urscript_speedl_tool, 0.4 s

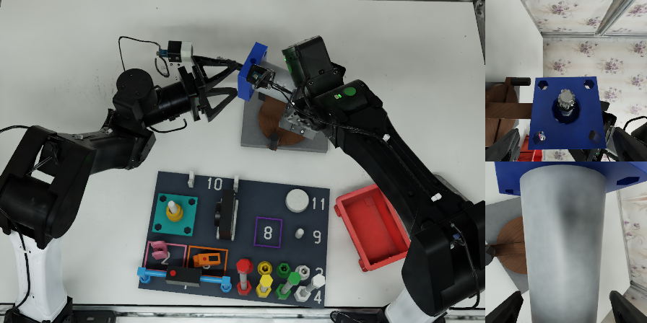R 124 829 435, -2 83 55, 37 -51 78, 84. L -15 835 467, 92 1 39, 0 -100 3, 90. Camera 990, 1 94 34, 100 -1 0

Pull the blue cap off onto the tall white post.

speedl(in_tool([-0.001, 0.001, 0.000, 0.00, 0.00, 0.00]), a=5) # right
rq_move(28) # right
speedl(in_tool([0.000, 0.000, 0.000, 0.00, 0.00, 0.00]), a=5) # left
rq_move(0) # left
